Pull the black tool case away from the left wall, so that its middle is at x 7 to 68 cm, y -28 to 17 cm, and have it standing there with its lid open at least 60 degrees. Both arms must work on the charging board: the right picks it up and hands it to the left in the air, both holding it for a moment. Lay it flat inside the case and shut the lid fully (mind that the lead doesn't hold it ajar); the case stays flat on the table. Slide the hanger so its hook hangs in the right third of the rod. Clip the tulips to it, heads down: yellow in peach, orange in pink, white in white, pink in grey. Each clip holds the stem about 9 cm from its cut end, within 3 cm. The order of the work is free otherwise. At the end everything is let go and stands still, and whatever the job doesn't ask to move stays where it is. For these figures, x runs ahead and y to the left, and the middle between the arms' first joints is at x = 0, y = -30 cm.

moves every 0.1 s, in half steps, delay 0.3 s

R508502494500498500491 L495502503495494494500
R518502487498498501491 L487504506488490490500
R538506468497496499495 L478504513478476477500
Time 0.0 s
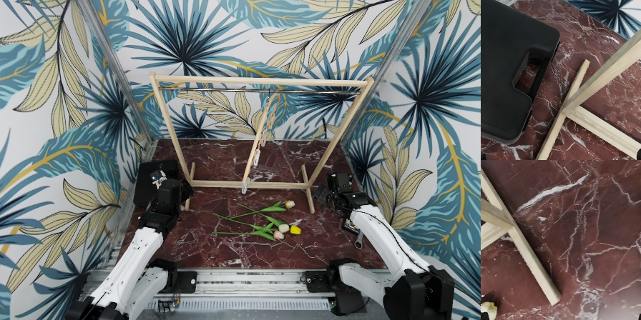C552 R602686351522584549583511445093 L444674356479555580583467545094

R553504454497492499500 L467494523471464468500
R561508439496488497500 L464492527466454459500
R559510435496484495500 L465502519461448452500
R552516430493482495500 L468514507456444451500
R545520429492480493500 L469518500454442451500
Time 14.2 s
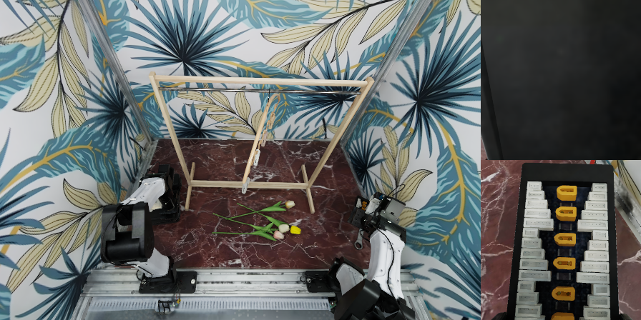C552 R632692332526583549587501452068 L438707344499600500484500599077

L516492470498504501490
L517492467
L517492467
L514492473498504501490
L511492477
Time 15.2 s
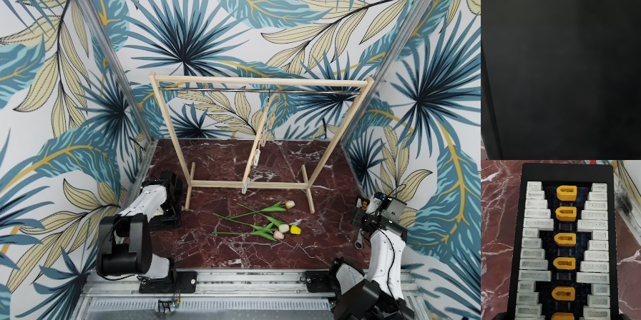C552 R632691332526583549588501452068 L441707338499600500486500599077

L508492485
L508492485
L508492485
L508492485
L508492485
L505492487
L502492490
L499492494
L499492494
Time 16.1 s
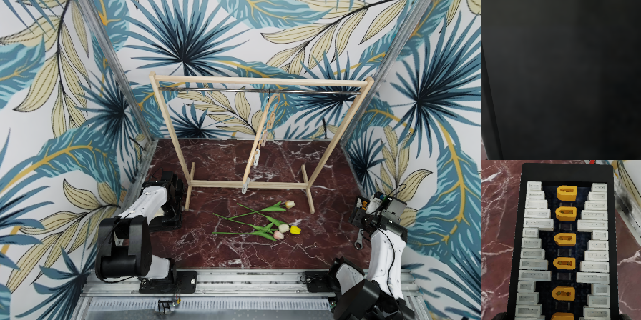C552 R632691332526583549588501452068 L442707337499600500486500599077

L499492494
L499492494
L499492494
L499492494
L499492494
L498492496
L497494499
L498496501
L496496502
L497496504
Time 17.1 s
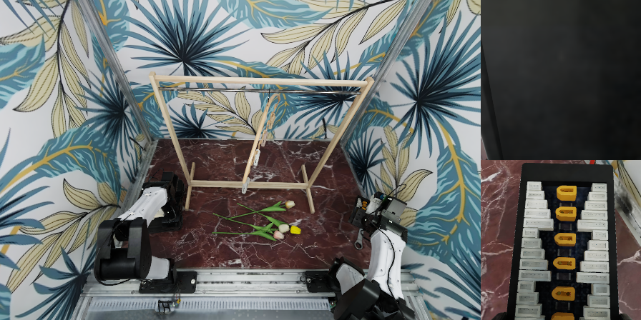C552 R632691332526583549588501452068 L443706336499600499486501599077

L497496504
L497496504
L497496504
L496496502
L497496504
L497496504
R486506498496492502490 L492496502500500504517
R471514494492482506490 L487496500499496507517
R445522496489468510490 L479494502500492518513
R425526497486456513490 L473494513503490530500
R406524499485446514490 L473494513501490544500
R400524496486442516490 L473492513500488554500
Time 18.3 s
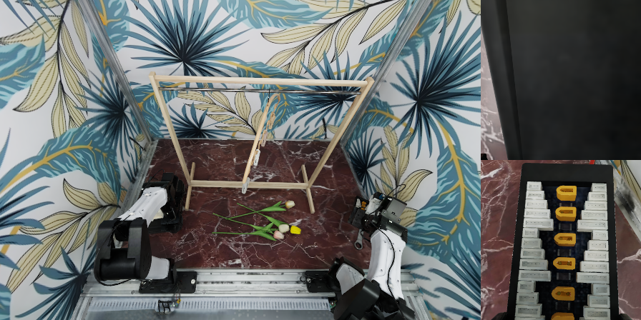C552 R630691332524584548589501454068 L442706333497600495486504599092

R396516493487440515490 L479496517499490556500
R396510493490440516490 L485500519499492556500
R395502491494440514490 L488504521501494547500
R395494491496440515490 L493504521502496535500
R398490488498440514490 L493502521505494520500
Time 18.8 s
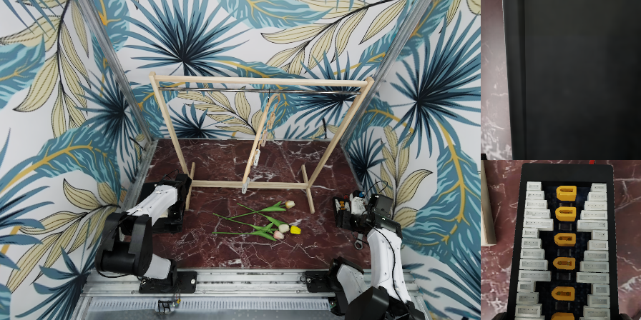C552 R614694333502589546599506485068 L440706332472595491487505599093

R400488487500440513490 L494502521508494512500
R399488485502440513490 L500502518506498504491
R401488484502440513490 L506504517504500498491
R403488483503440510490 L511498513500502487482
R405488484503440510490 L513492509499504476482
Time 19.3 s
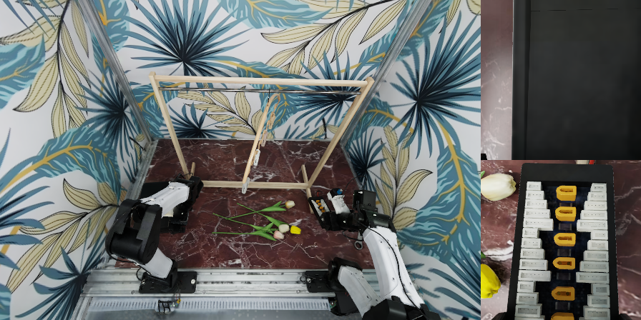C552 R595693333479588542597512522068 L440706332455589488486506599091

R406492486504440509490 L512476507500504460482
R407494488504440509490 L514462506503506447482
R405496493508440507490 L512454505505506437491
R403498498510438506490 L514452506505506433491
R399500503512438507490 L514452506506506430491
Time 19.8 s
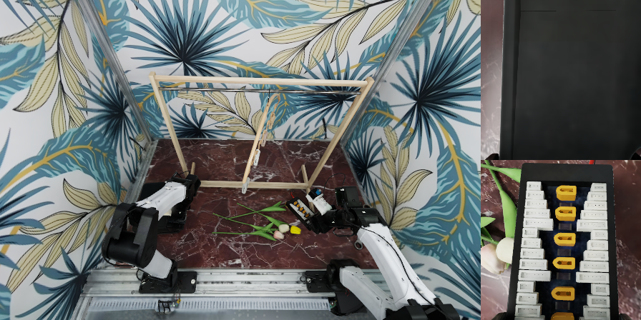C552 R577691331461586532581515557068 L439703333461591489487506599078

R397502504514440506490 L514452506506506430490
R394502501516440505490 L513452505508506429490
R391500500518440505490 L511452504509506427490
R390498498519440506490 L506448504509506427490
R389496497519442506490 L504446503509506427490
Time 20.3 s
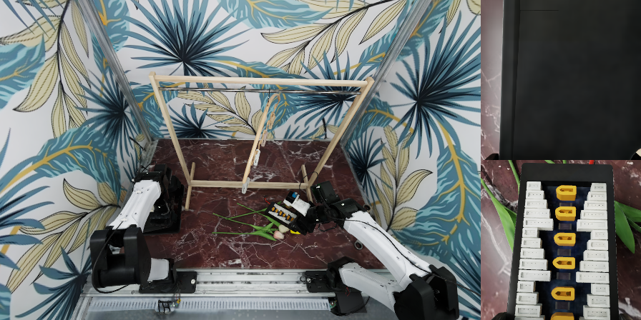C552 R558692330450585517552514584068 L435692332491599492489507599078

R393494490517446507490 L492448506510502430490
R396490484517448507490 L483450511512498434490
R419490484512460507490 L480462514510496444490
R438492483510470506490 L478470518511492454490
R465498488504482505490 L489484519509494469490
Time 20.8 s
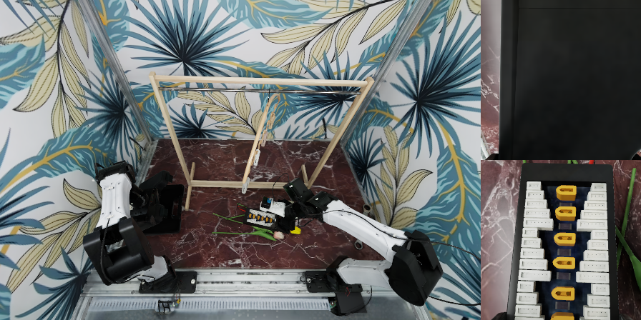C552 R537693329446584504518506598068 L428681331525597496490507599077

R480500487502488504490 L495492518507494479490
R490502489501492502490 L503496519507494483490
R492502488499492503490 L504498518506494486490
R492502488499492503490 L505498520506494486490
R492502488499494503490 L505498520506494486490
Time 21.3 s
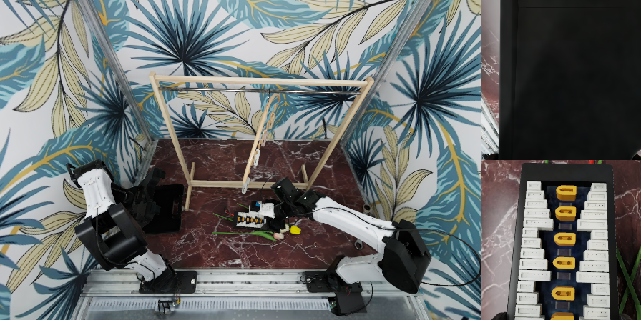C552 R529691328444583501504501600068 L423677331542591499490506599077

R492502488499494503490 L505498520506494486490
R492502488499494503490 L505500520506494486490
R492502488498494501490 L505500520507494488490
R492502488498494501490 L505500520507494488490
R492502488498494501490 L505500520506494486490
R494502487498494501490 L505500520507494488490
R494504487498494501490 L505500520507494488490
R495504489 L505500520507494488490
R495504489 L505500520507494488490
R495504489 L505500520507494488490
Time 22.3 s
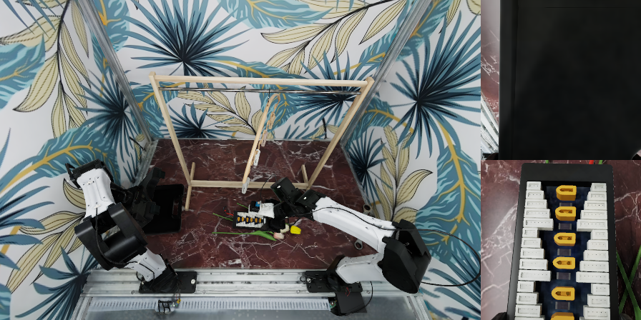C552 R528691328443582501503501600068 L423677331542591499490506599077

R495504489 L505500520505494488490
R496504491 L504500518506496490490
R496504491 L503500514505498493490
R496504493 L501500511505498496490
R496502493 L501502511
R496502493 L500502509
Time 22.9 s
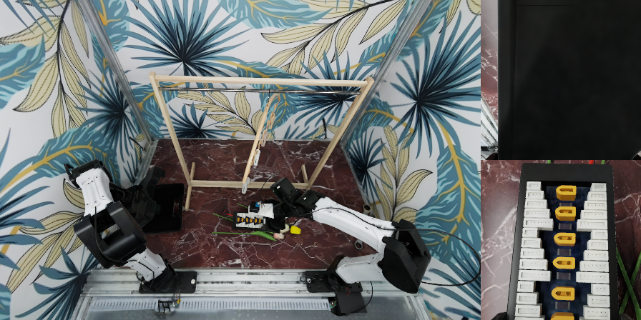C552 R528691328443582501503501600068 L423677332546589500488506599077

R496502493 L500502509
R496502493 L500502509
R496502493 L500502509
R496502493 L500502509
R499502494 L500502509
L499502507
L499502507
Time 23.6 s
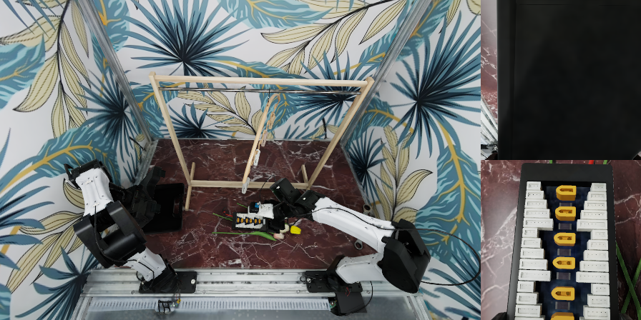C552 R528691328443582500502501600068 L424676332547588501488506599077

L498502505
L498502505
L498502505
L498502505
L498502505
L498502505
R502504499 L498502505
L498502505
L498502505
L498502505
L492504506500498504517
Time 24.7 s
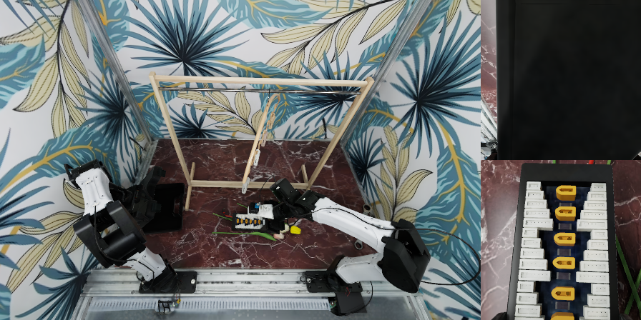C552 R527691327443582500501501600068 L424676333548588501487505599077

L487506504499496507517
L478508500494494521512
L472508489487494533500
L471506485485494552500
L468502485487494569500
L464496482487494582500
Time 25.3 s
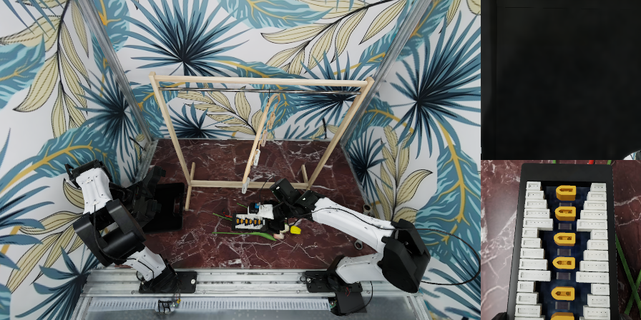C552 R527691327443582500501501600068 L424677335548587504485504599092

L459490480488492588500
L456490479486488589500
L454488478487486591500
L451484477488484593500
L449480478490484594500
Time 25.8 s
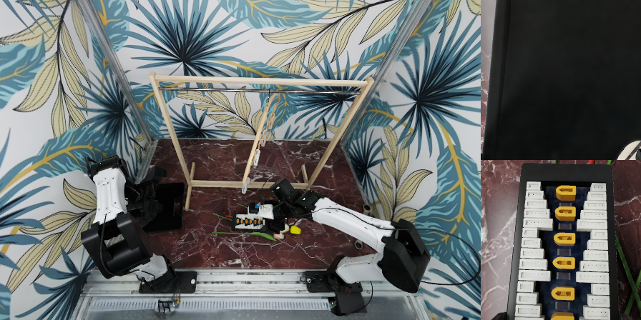C552 R527691327443582500501501600068 L425678335519598499486504599092

L450476480492488593500
L454474483496490591500
L458474487498494581500
L462474492500498572500
L461474493500498558500
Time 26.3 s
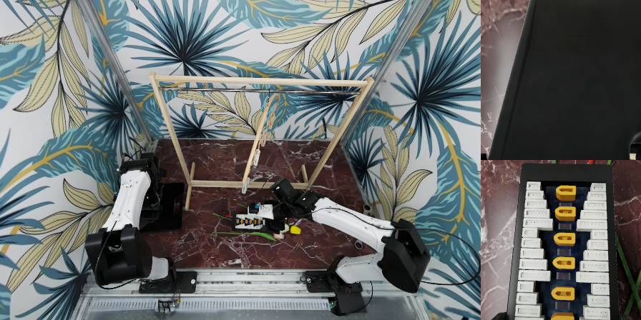C552 R527691327443582500501501600068 L426680334477597491485506599092

L462476492499498547500
L462476490498496537491
L463474489500498531491
L465474488500500527482
L467474487499500525482
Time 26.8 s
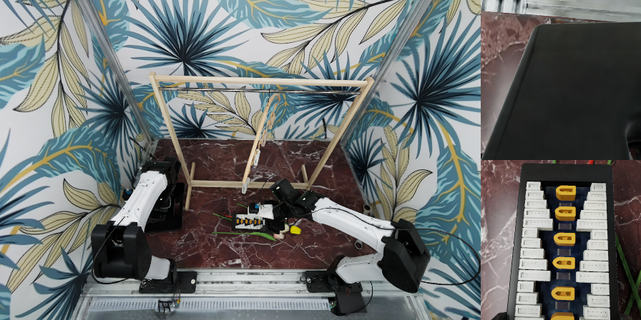C552 R527691327443582500501501600068 L427680334454588490485504599091

L469474491499502525482
L467474492501502524482
L467474492501502524491
L467474492501502524491
L472478494497506517491
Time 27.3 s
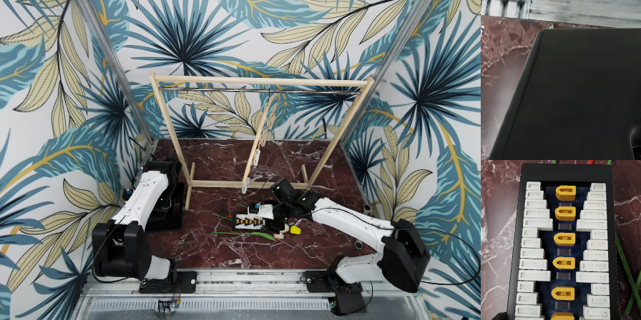C552 R527691327443582499501501600068 L426680334452587489484504599077

L477480494495512509490
L471476492497514495490
L469472491497518481490
L461466488499516467490
L461464488501514457490
L459466489503512452490
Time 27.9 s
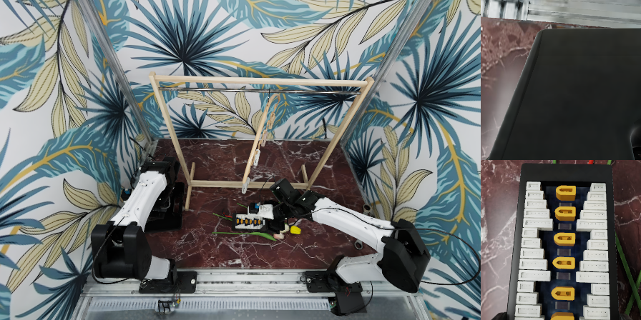C552 R527692327443582499501501600068 L425679334454588490486504599077

L458470487503512452490
L452474488505508455490
L444478490506504457490
L443484492506500466490
L445488493506498475490
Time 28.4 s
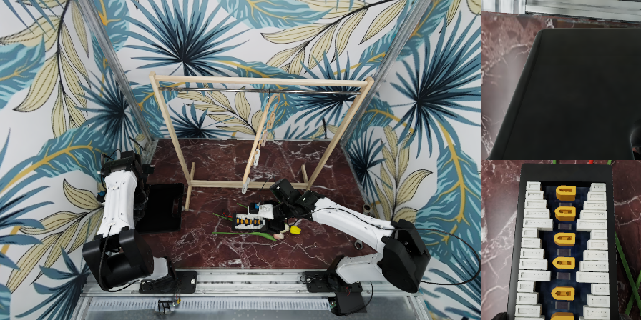C552 R527692327443582499501501600068 L415674332481598493487504599077

L463494498503500487517
L475496499502502495517
L481494498500500504513
L481488494498496510500
L488480490494492519500
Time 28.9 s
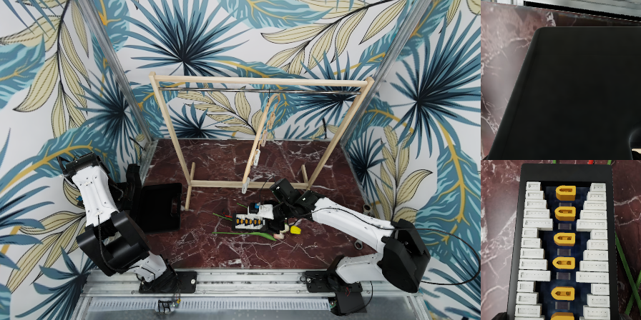C552 R527692327443582499501501600068 L406672331504600496484504599086

L498474487492490524500
L517462489492494533500
L534450492494498538500
L534448492498502537500
L525454492500500531500
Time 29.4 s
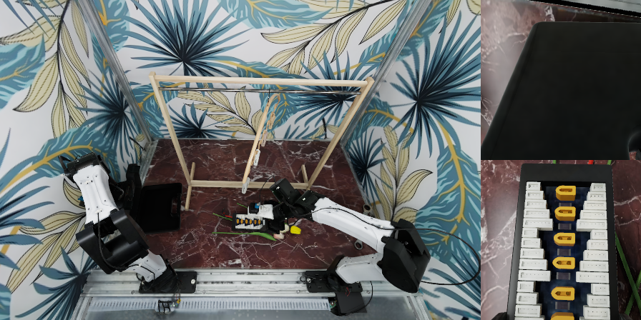C552 R527692327443582499501501600068 L408672332504600496483505598092

L503468487497496526500
L487476486497494521500
L477476485499494521500
L476476487498496519500
L476476487500496518500
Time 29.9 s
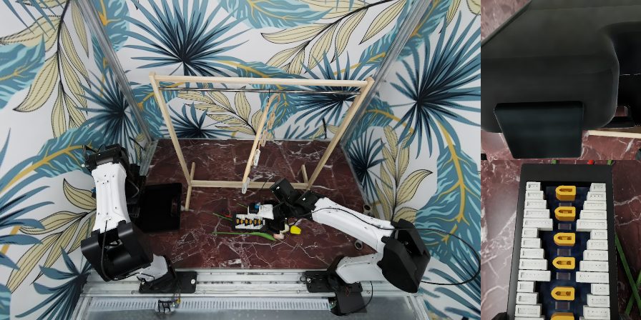C552 R527692327443582499501501600068 L417667334495600495488504599093

L477476489500496518500
L477478489500496518500
L477478489500498518500
L477478489500498518500
L477478489500498518500
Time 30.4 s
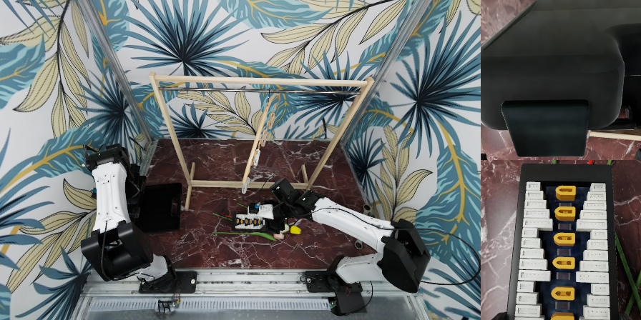C552 R527692327443582499501501600068 L417667333494600495487505599093

L477478489500498518500
L477478489500498518500
L477478489500498518500
L479480490502498517500
L485484492500498513500
L490490494500498509500
L492496497
L495498498
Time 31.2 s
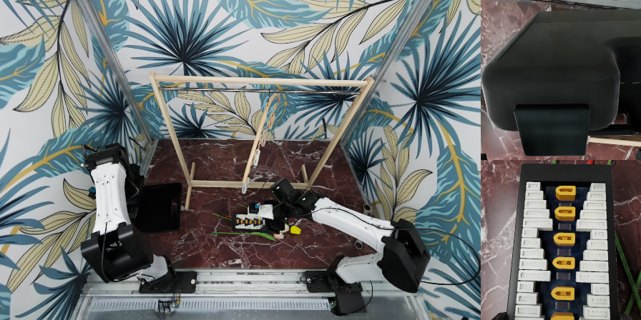C552 R527692327443582499501501600068 L416665332489599495486504599093

L496498500
L496498500
L496498500
L496498500
L497498499
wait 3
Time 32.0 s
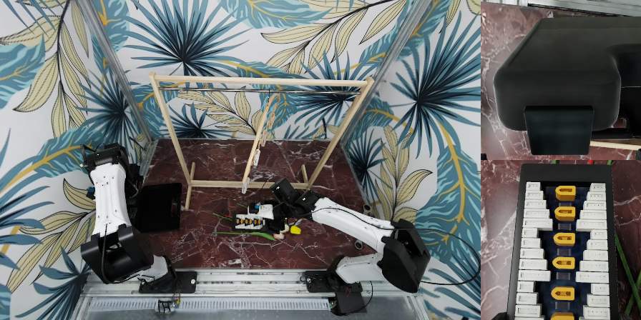C552 R527692327443582499501501600068 L415665332487599495485503599093

hold
L506498499501510497500
L513500496502518495500
L530500494505540488500
L547504490507558483500
L563512491509574478500
L569516495510584475500
